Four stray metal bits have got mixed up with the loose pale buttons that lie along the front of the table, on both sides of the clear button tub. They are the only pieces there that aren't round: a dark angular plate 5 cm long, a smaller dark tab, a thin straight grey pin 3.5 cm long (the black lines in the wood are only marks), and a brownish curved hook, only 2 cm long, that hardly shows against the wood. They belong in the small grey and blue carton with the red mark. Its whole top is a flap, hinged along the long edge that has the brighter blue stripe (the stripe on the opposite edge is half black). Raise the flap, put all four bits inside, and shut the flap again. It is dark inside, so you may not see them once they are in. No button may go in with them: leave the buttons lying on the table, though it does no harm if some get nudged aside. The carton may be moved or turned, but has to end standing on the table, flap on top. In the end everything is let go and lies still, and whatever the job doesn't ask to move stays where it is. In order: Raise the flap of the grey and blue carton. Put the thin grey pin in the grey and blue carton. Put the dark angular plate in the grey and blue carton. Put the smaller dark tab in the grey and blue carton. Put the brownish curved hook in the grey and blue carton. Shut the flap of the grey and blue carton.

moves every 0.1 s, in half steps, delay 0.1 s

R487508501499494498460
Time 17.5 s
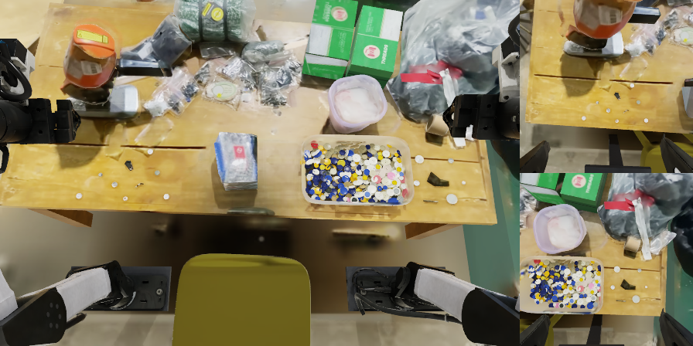C571 R590640326500587550600499501092 L413640321498589546600500504092

R477516501497488497460
R443538502492470494460
R416554504489456488460
R388572502486438483460
R375580500486430481478
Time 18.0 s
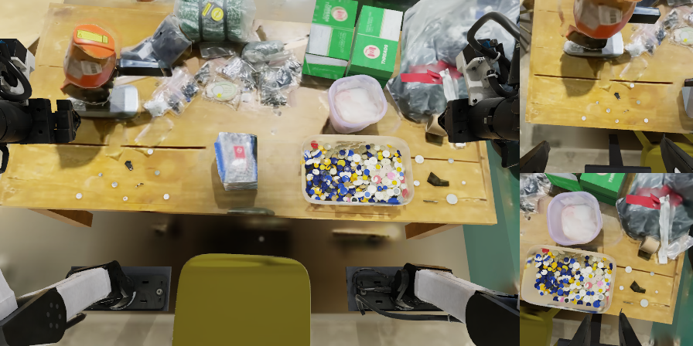C571 R576649327492590543597498523003 L413640321498589546600500504092

R368588501484424479500
R368596504482422476500
R369602505483420478500
R369600505487418482500
R367598502491416489500
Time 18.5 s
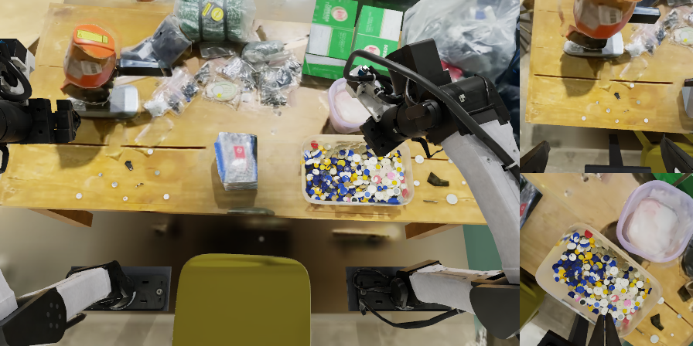C571 R549666327484595528575494566000 L413640321498589546600500504092

R364598499490414495500
R360600495489412499500
R357600492489410502500
R366586492491414505500
R374564499495420510500
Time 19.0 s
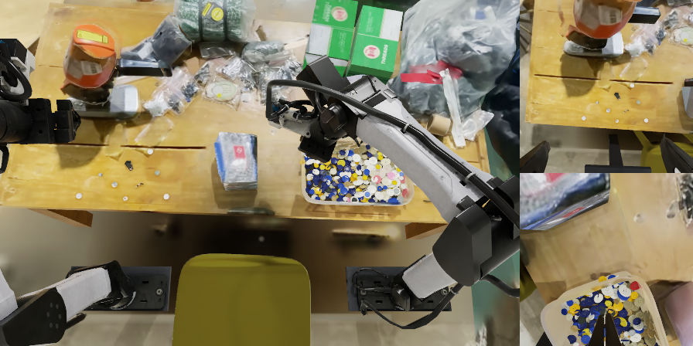C571 R523689327479597509531498595000 L413640321498589546600500504092

R401534502499438511500
R425518502501454510500
R452502500502470509500
R467494499502482509500
R477492498502488509500
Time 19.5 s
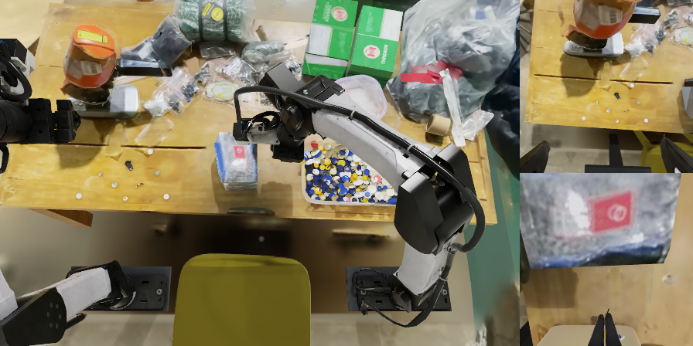C571 R510697326476597499502502600000 L413640321498589546600500504092

R477492498501490507500
R479494500501492507500
R479494500501492507500
R480494499501492507500
R480494499502492506500
R482494500501494504500
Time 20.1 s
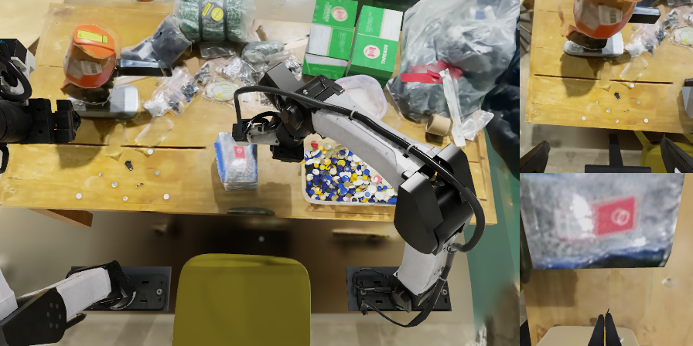C571 R509697326475597499500501600000 L413640321498589546600500504092

R482494500501494504500
R482494500501494504500
R483496499501494504500
R482496497501494504500
R482496497501494504500
R483496499501494504500
R483496499501494504500
R483496499501494504500
R482496497501494504500
R483496499501494504500
R483496499501494504500
R484496500501494504500
R484496500501494504500
R484496500501494504500
R484496500500496506500
R486496499500496506500
R489498499
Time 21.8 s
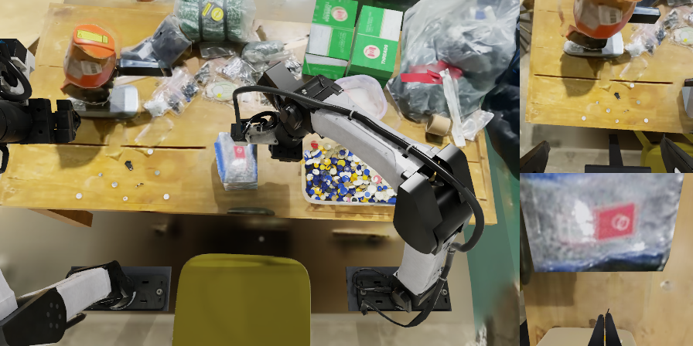C571 R508697326474597499498501600000 L413640321498589546600500504092

R489498499
R492498499
R492498499
R490510498502496499500
R490524495500496494500
R491552492501494486500
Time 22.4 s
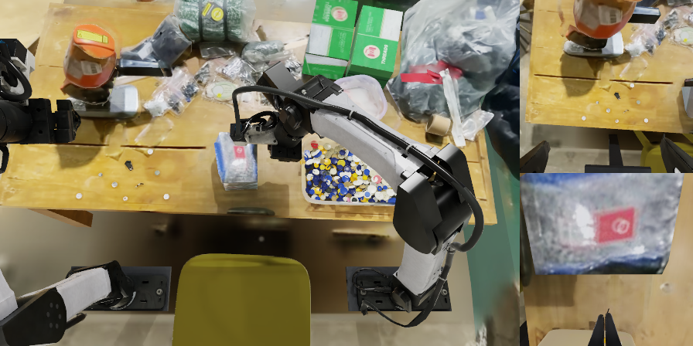C571 R507697326474596498498501600000 L413640321498589546600500504092

R495574488502496477500
R492572488502496477500
R488560486500500479500
R484534490500502484500
R476508500501504492500
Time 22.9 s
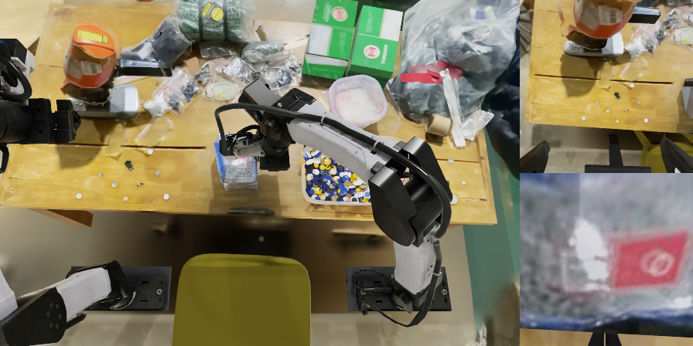C571 R504709323484599496493502600000 L413640321498589546600500504092

R476478505503504497500
R473464502
R470452499
R466446498
R453442498502502517500
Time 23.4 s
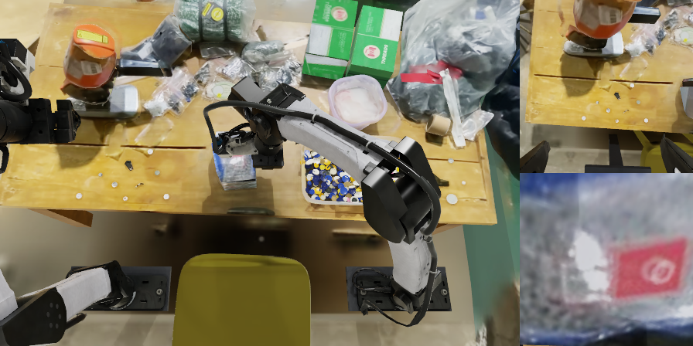C571 R501702324487599498494502600000 L413640321498589546600500504092

R445442495499502530500
R431430491497502548500
R416408489496502562500
R400394483495500558500
R401394475491500545500
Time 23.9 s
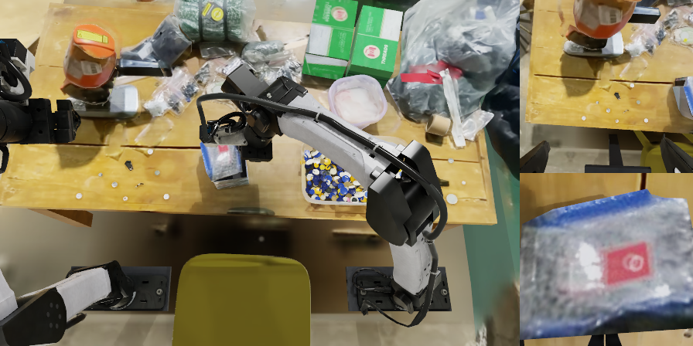C571 R491694326468595500494498600000 L413640321498589546600500504092

R388416476494500524500
R381446474492500507500
R384496479493504498500
R393526490496506501500
R426530498500510503500
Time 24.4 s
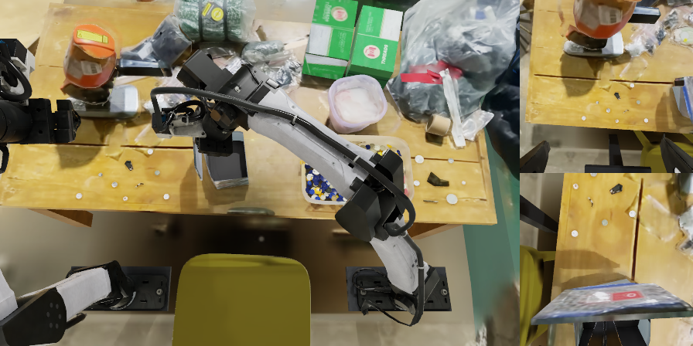C571 R466680323455589497491499600000 L413640321498589546600500504092

R453522501501510504500
R498506504503510503500
R532500506501508502500
R595502496489528494528
R635478496486550496528
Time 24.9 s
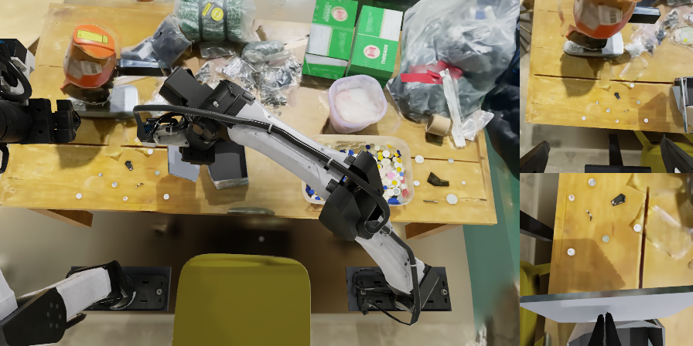C571 R461689321455589497493500600005 L413640321498589546600500504092

R666458498478582496517
R675458496471606494500
R675476490462620490500
R674494489458628486500
R674502489456632486500
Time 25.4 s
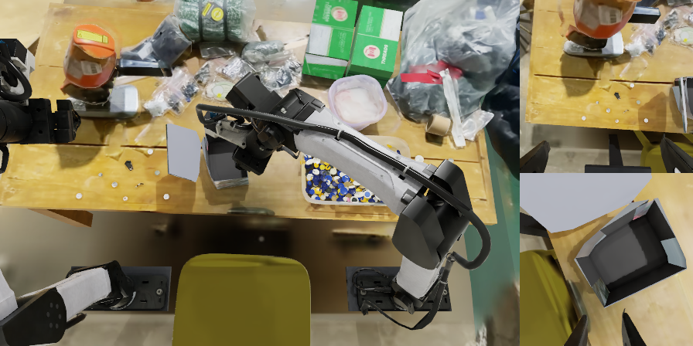C571 R493687319461592502544517588027 L413640321498589546600500504092

R678502485457632484500
R680502484457632484500
R677500483457632484500
R687506480466632485500
R696508475473632484500
